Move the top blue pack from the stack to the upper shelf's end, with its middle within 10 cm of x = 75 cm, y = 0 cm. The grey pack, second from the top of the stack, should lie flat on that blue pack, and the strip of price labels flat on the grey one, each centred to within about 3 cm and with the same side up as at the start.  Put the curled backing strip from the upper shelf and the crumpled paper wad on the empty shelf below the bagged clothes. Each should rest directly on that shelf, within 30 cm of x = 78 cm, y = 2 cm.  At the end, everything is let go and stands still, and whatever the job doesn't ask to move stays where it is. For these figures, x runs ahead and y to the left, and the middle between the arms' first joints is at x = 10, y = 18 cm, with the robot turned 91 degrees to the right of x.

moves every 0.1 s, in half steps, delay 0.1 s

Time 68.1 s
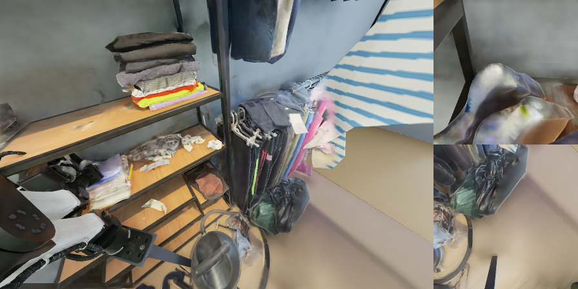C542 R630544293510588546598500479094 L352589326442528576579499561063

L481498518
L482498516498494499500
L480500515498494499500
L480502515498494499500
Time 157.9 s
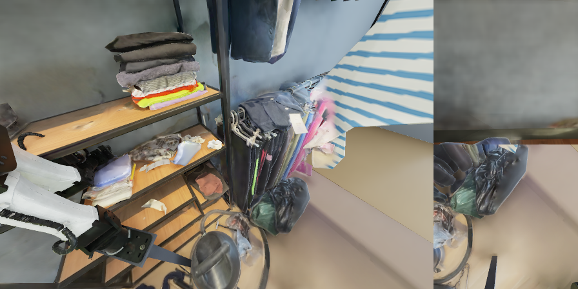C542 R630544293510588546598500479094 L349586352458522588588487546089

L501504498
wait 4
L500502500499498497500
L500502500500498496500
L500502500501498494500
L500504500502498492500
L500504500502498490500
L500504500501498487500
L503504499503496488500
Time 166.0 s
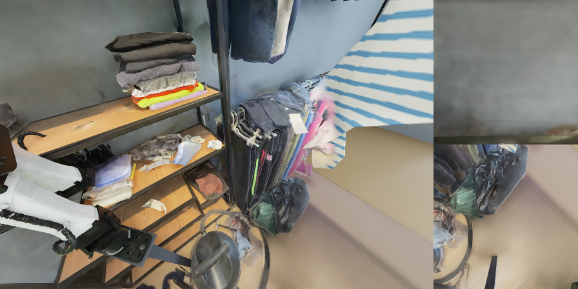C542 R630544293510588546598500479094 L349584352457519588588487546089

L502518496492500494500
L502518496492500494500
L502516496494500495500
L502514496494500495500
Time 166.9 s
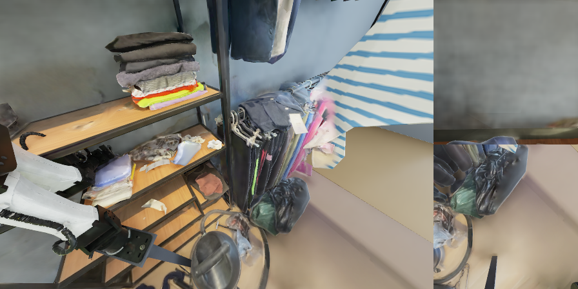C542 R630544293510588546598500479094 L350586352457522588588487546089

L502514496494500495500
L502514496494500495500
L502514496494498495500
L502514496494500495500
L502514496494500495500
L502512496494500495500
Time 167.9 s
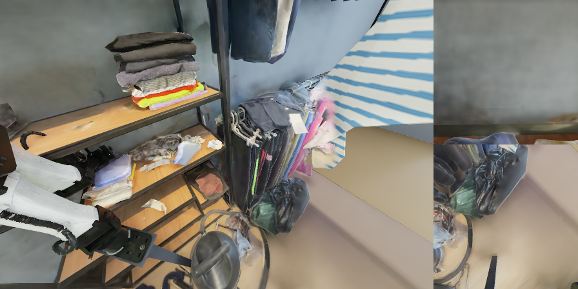C542 R630544293510588546598500479094 L350587352458525587588487546089

L501508498
L501506498
L501506498
L501506498
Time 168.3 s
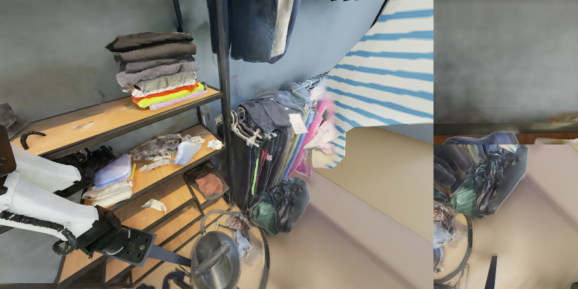C542 R630544293510588546598500479094 L350587352458525587588487546089

L501506498
L500500500500500500500
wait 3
L503496488504500502500
L508492477507500503500
L508490468511496501500
L503490460513490495500
L499486460516488494500
L496476461520484494500
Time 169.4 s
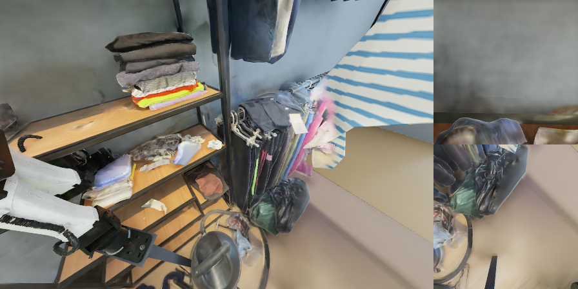C542 R630544293510588546598500479094 L350588348456526586587486548089

L489476466521482492500
L485474471521480492500
L480476473519478491500
L478478472518476491500
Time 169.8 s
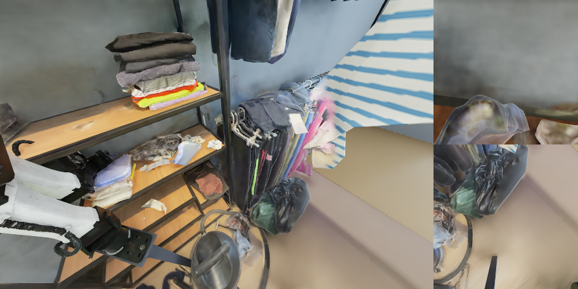C542 R630544293510588546598500479094 L350590344453526584582477552089

L476480471518474491500
L475488468515474487500
L475502468509476485500
L474508470507480485500
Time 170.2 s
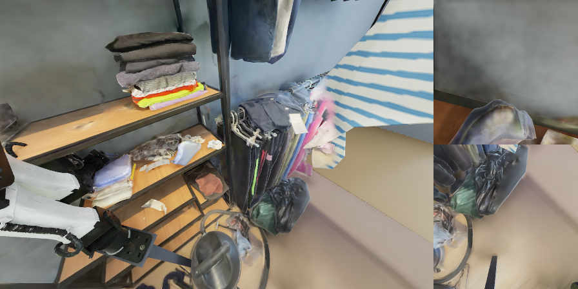C542 R630544293510588546598500479094 L348588341447526581574469559089

L474512475505482485500
L475510477505484485500
L474508484504486482500
L475504488506486483500
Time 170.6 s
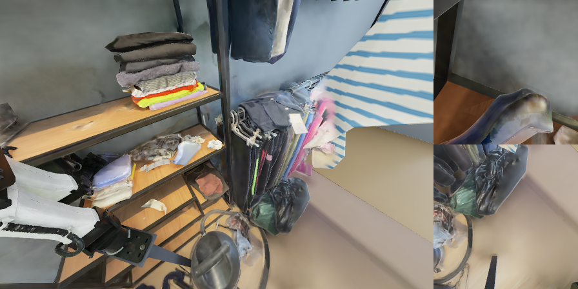C542 R630544293510588546598500479094 L345592337444532576566462565089

L478492496507488490500
L478488501509490491500
L474488499509488491500
L474486499508488493500
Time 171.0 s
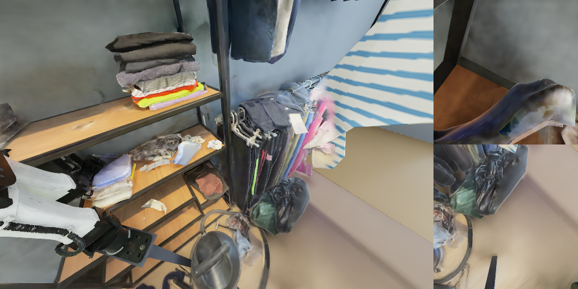C542 R630544293510588546598500479094 L344595336444538574560457568089

L474490499506488492500
L472492498507486490500
L474492499506488492500
L478490499506490496500
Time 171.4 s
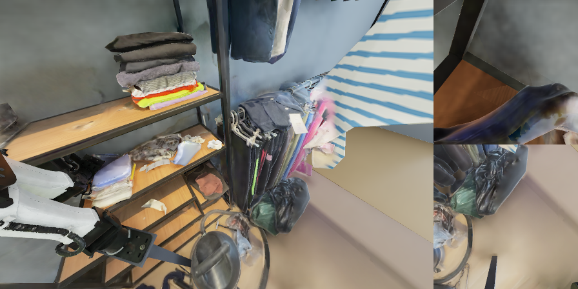C542 R630544293510588546598500479094 L343596336444542572554453570089

L480488500506492501500
L482486500507494503500
L481484502507494503500
L481484502507494503500
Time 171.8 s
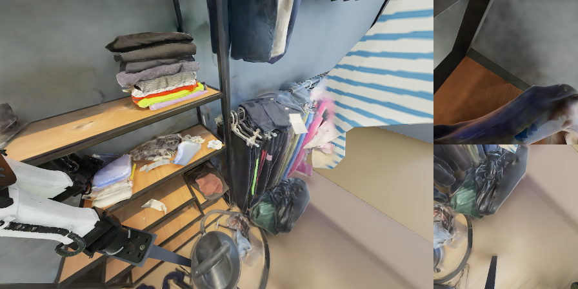C542 R630544293510588546598500479094 L343597335444543571552452570089

L483482503506496505500
L485480504506498507500
L489482504506498507500
L491484505506498507500
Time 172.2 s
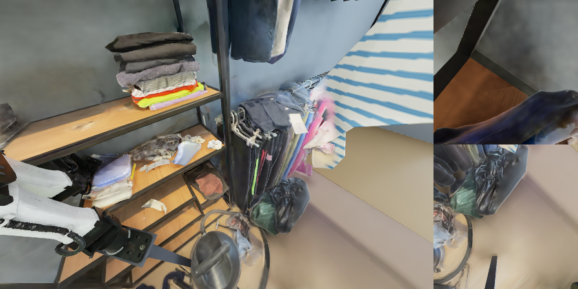C542 R630544293510588546598500479094 L341597335443543570550451571089

L494488504505500504500
L498492504
hold
hold
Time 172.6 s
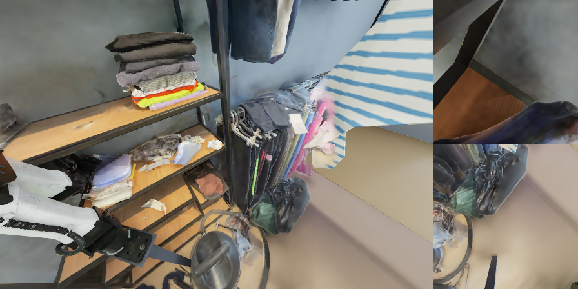C542 R630544293510588546598500479094 L340595336442540571551450570089

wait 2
L508498493503500499500
L512496488506500496500
L515496483509500495500
L517498483508500497500
L524506482507502494500
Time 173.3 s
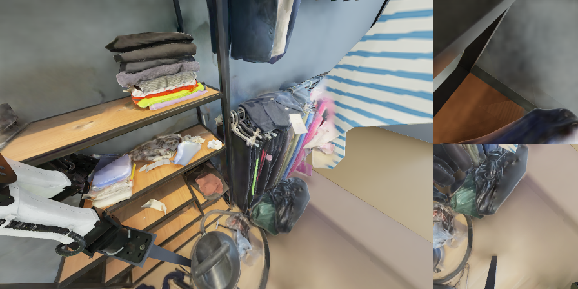C542 R630544293510588546598500479094 L339593335440539570549448570089

L526506481507502494500
L529506480508504493500
L529506480510504493500
L525508485507504494500
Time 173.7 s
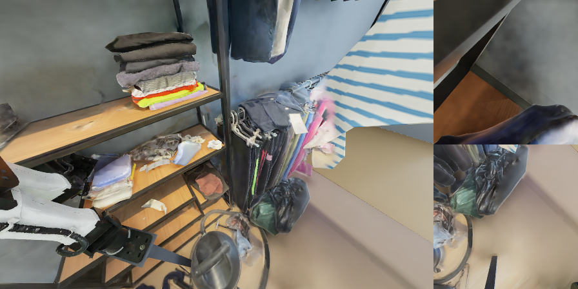C542 R630544293510588546598500479094 L340593333440537571548445568089

L523510489504504497500
L520510494502506496500
L520512494
L520512494
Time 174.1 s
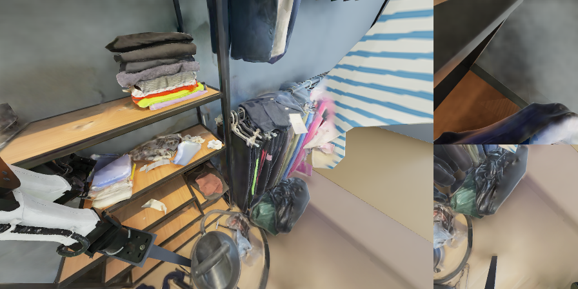C542 R630544293510588546598500479094 L341592332441536572547443567089

L520512494
L518510495
L512508497
L505506498
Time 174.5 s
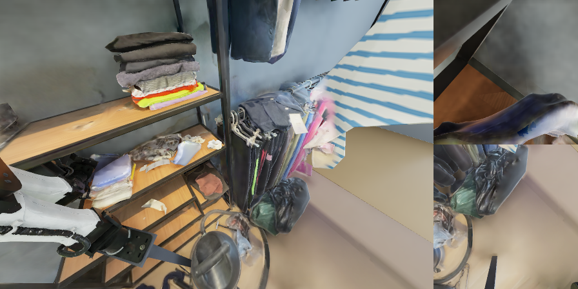C542 R630544293510588546598500479094 L343593331442536573548442566089

L503504499
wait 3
L496504505
L491504509
L488506516499498497500
L484506521500498496500
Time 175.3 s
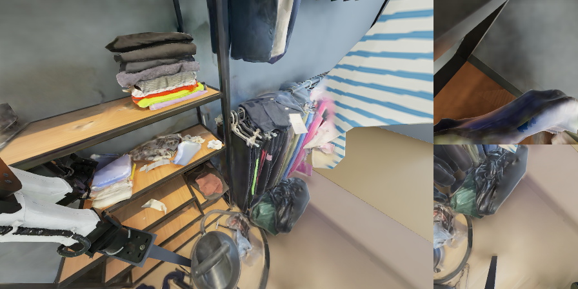C542 R630544293510588546598500479094 L343594331443536574548442566089

L477498525
L471486529503498499500
L471478535508500502500
L472478536511500501500
